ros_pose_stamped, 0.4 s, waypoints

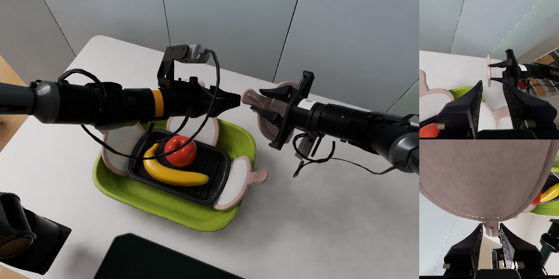R 397 -35 206, 26 90 -36, -92 12 -38, 33. L 352 27 244, 60 -69 -41, -36 -69 63, 37. Camera 24 -58 700, 44 17 -88, 35 -94 0
right_pose: {position: {x: 0.3968, y: -0.0349, z: 0.2055}, orientation: {x: -0.618, y: 0.544, z: 0.240, w: 0.515}}
right_gripper: {position: 0.0335}
left_pose: {position: {x: 0.3518, y: 0.0271, z: 0.2438}, orientation: {x: 0.839, y: -0.040, z: 0.377, w: 0.392}}
left_gripper: {position: 0.0366}

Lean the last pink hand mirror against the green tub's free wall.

right_gripper: {position: 0.0000}
left_pose: {position: {x: 0.3617, y: 0.0287, z: 0.2422}, orientation: {x: 0.854, y: -0.049, z: 0.349, w: 0.383}}
left_gripper: {position: 0.0358}
